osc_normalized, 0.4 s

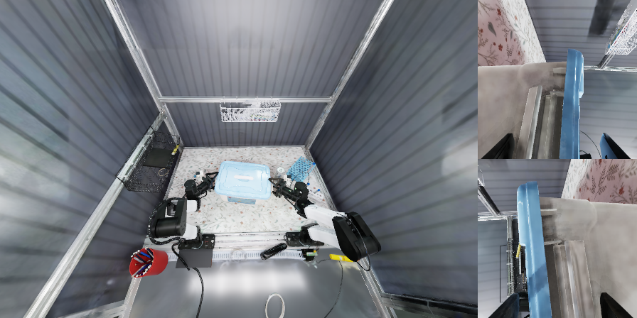R 288 -134 158, 66 73 -20, -14 -14 -98, 68. L 335 201 166, 71 -70 -8, 7 -5 100, 72. Camera -121 68 902, 63 -1 -77, -2 -100 0

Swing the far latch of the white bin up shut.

[-0.013, -0.055, 0.001, -0.004, 0.009, -0.001, -0.04, 0.004, 0.054, 0.004, -0.001, -0.001, 0.000, -0.05]
